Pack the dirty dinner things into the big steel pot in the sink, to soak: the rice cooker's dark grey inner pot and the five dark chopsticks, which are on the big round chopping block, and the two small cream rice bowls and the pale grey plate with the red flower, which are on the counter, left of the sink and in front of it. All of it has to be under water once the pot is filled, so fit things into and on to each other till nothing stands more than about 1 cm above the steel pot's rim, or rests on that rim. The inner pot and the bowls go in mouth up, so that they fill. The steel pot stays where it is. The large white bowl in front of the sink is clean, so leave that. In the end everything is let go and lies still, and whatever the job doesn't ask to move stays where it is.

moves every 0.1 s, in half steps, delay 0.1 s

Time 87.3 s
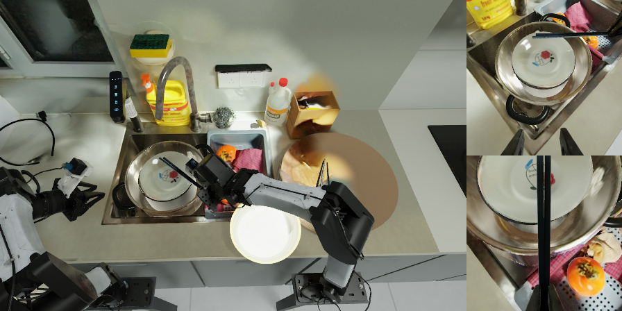C557 R475696344456583533561501579008 L406670331550567555575497434035

R362548540508488503493
R412568527504492499493
R449580518503496496493
R477570509
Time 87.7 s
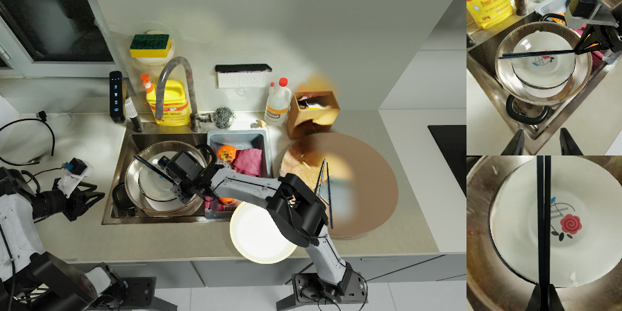C557 R456704349454583532557500582008 L406670331550567555575497434035

R478550513
R476536515507500505493
R476534515507500505493
R478530511506500503493
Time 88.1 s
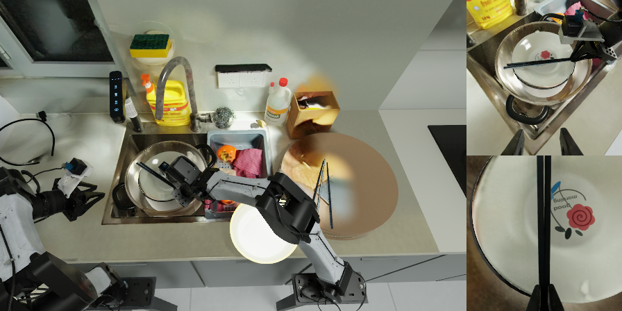C557 R455711350455584531557500582008 L406670331550567555575497434035

R483528508
R487524506504500501514
R491522505504500501512
R491522505504500499509
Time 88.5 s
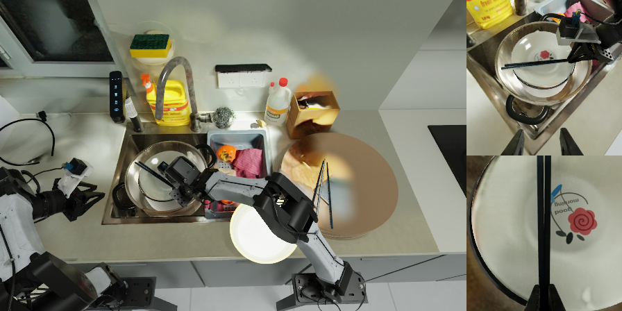C557 R454712351454583531557500582015 L406670331550567555575497434035

R494524503
R494524503
R494524503
R494524503
R494524503
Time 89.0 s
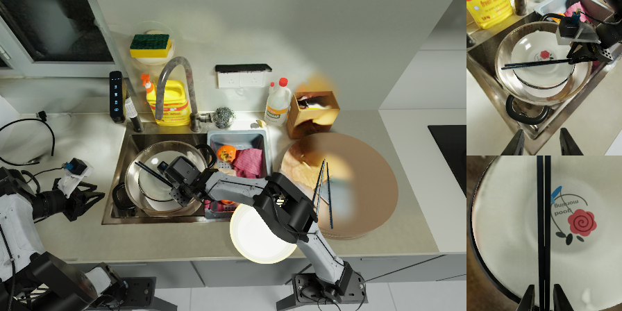C557 R453712351454583532556500583019 L406670331550567555575497434035

R496524501
R500520498
R505518495
R507518493
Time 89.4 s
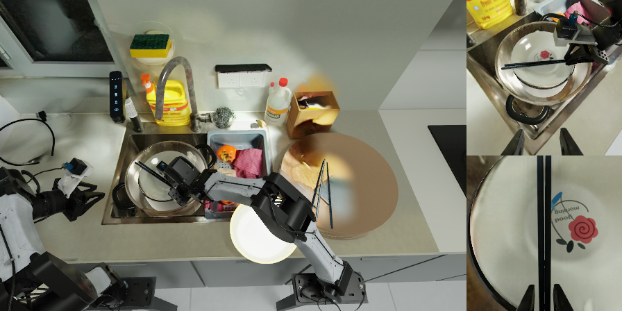C557 R452713352452581533556500583019 L406670331550567555575497434035

R507518493
R507518493
R507518493
R507518493
R507518493
R507516493
R507516493497500496500
R507516493497500496500
R507516493497500496500
R509516493497500494500
R509516493497500494500
R509516493497500494500
R509516493497500494500
R509516493497500496500
R509514493497500496500
R509516493497500496500
R509514493497500494500
R509514493497500494500
R509514493497500496500
R509514493497500496500
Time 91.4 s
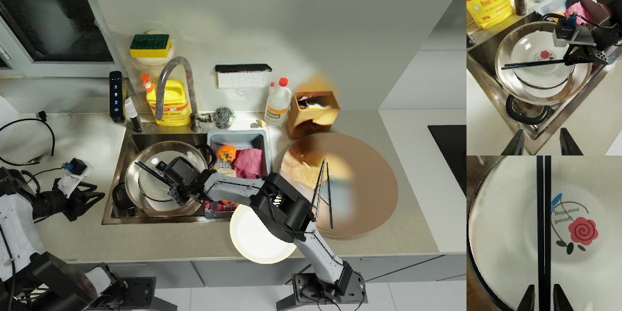C557 R451713352452581534556499583019 L406670331550567555575497434035

R509514491497500496500
R513488490499500496500
R518462486500500498500
R537426483502504500500
R553390477502508502500
R600378477501520504500
R629374485505534507500
R656388494505544507500
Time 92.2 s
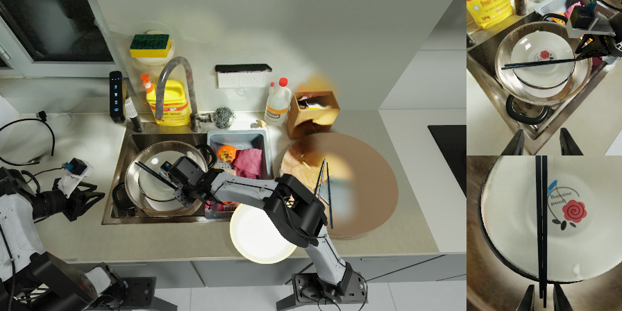C557 R460705347456584533558499581019 L406670331550567555575497434035

R667402504505552507500
R674418509505556507505
R677430505505556507505
R678438499505556507505
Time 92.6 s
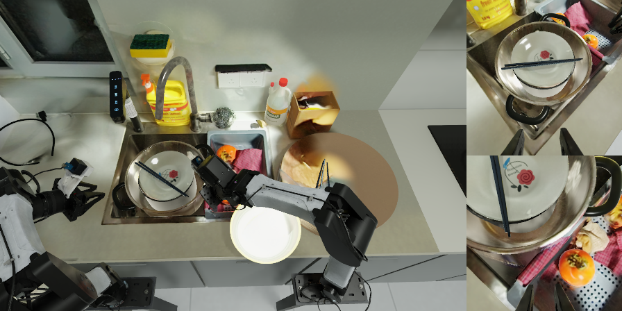C557 R485694344465584541574498567022 L406670331550567555575497434035

R676442497505554507500
R678448495503554504500
R681456491503554504500
R681466487504554503500
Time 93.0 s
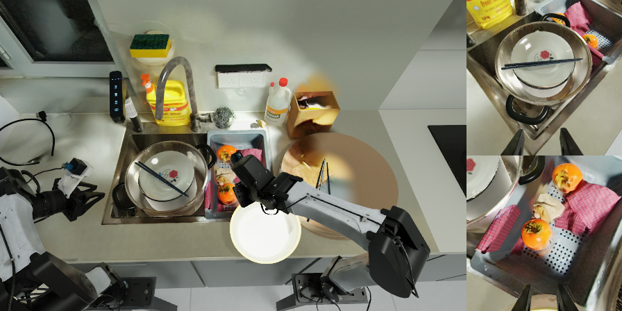C557 R512688343476584549588498547025 L406670331550567555575497434035

R684476482502552502500
R682480479502550500500
R680484477502548500500
R675486473502546500500
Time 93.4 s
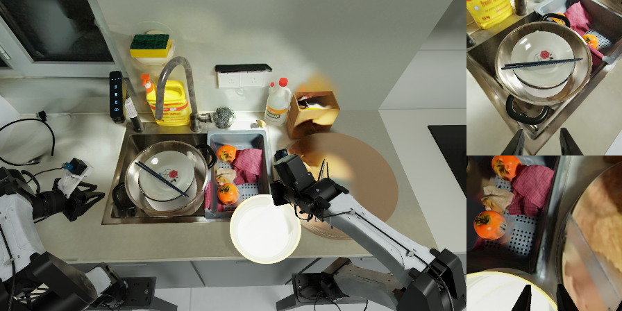C557 R541685342491584553598498520025 L406670331550567555575497434035

R669490470500540500500
R655494470500534502500
R641496470500530502500
R588518475502514502500
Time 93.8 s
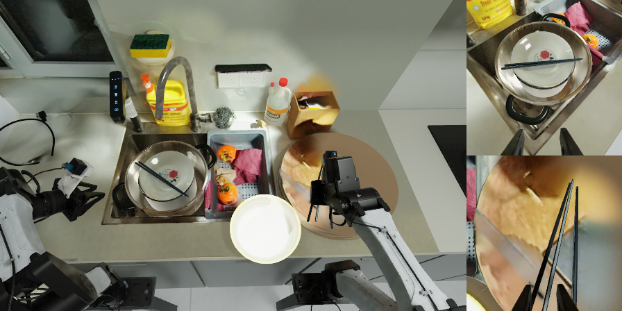C557 R570683339507585553599498490025 L406670331550567555575497434035

R545536484504502501500
R507530493506492501500
R499504506512494502500
R500480516518498500500
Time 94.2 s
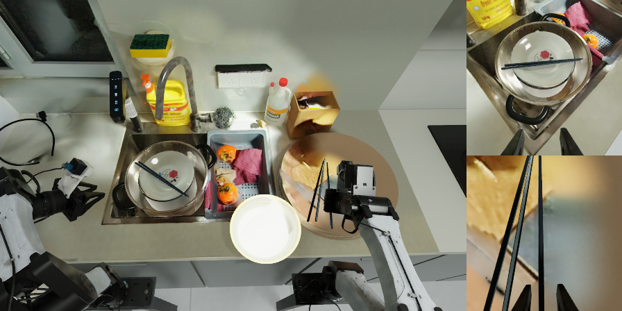C557 R579690334509588547599497486025 L406670331550567555575497434035

R500478516518500500500
R500480512516500502500
R501482510514500502500
R501482510514500502500
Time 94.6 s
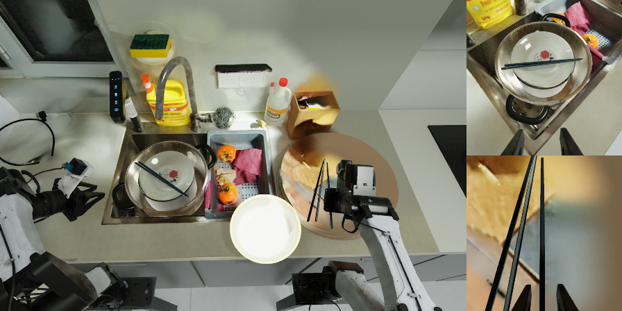C557 R579690335509587548599497486025 L406670331550567555575497434035

R503482510514500500500
R503482510514502500500
R503482510514502500500
R503482508514502500500
R503482508514502500500
R503482508514502500500
R503482508514502500500
R505482509514502500500
R505482509514502500500
R503486508512502502500
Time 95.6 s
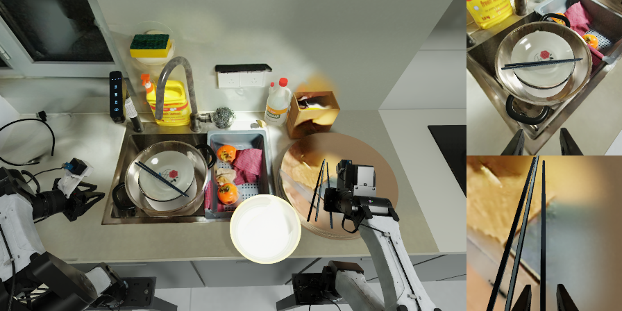C557 R579689336509586550599498487025 L406670331550567555575497434035

R501490506508502501500
R501492504508502501500
R501492504508502501500
R501492504508500501500
R501492504508500501500
R501492504508502501500
R501492504508502501500
R501492504508502501500
R492496515508508501540
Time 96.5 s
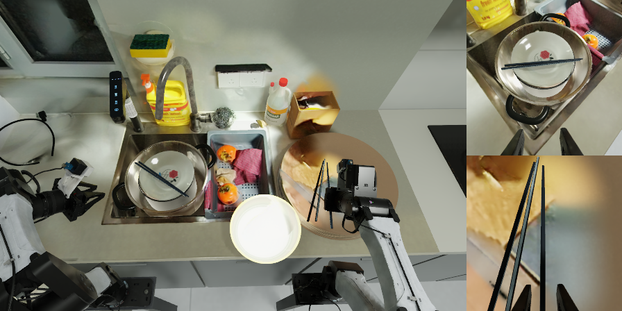C557 R579689336509586551599498487025 L406670331550567555575497434035

R480500526508516501540
R475508533508524501525
R479514536506530501505
R494520528508530499500
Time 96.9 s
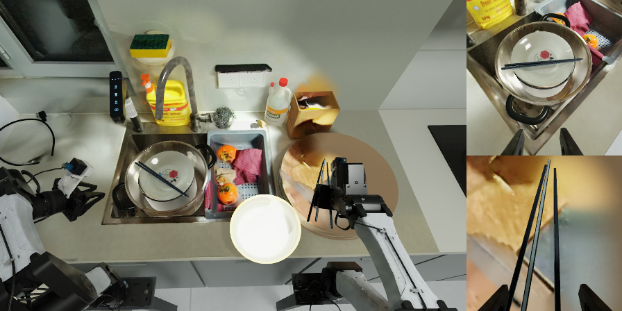C557 R574691339509586551599499485068 L406670331550567555575497434035

R505526521510526499500
R510530513510520499500
R511530511508514499500
R508522513508510497500
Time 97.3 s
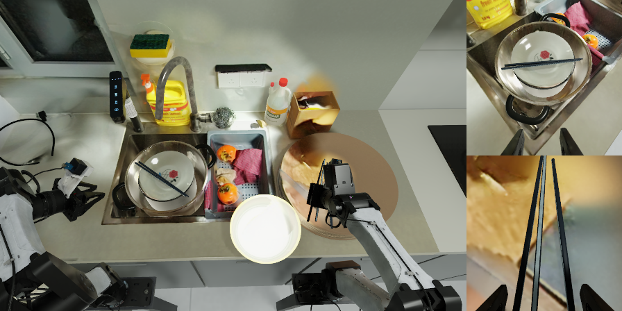C557 R573696340513586550597499476069 L406670331550567555575497434035

R506516513508508497500
R507508509506506497500
R508508503504506499500
R508508497500504498460
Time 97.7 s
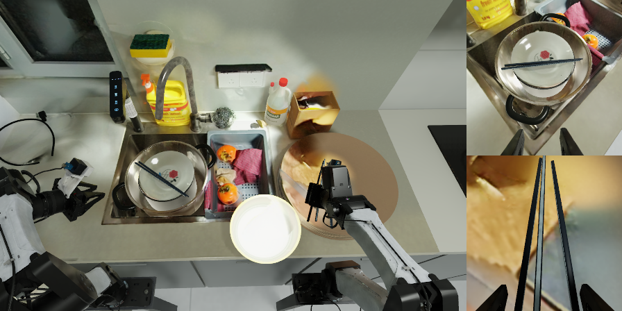C557 R573698342514584553597500474069 L406670331550567555575497434035

R509508495498504498460
R507508493498504498460
R507508493499504496470
R507508493497504496479
